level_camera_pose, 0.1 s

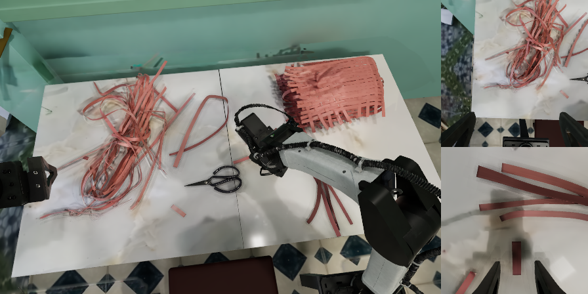R 149 740 285, 18 94 28, 83 0 -55, 39. L -343 448 143, -7 88 48, 99 1 13, 94. Camera 763, 0 92 40, 100 0 0
R537685321518594528583500445039 L414612286493588548599501513094

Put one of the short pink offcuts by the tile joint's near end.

R537686322519594529583500444040
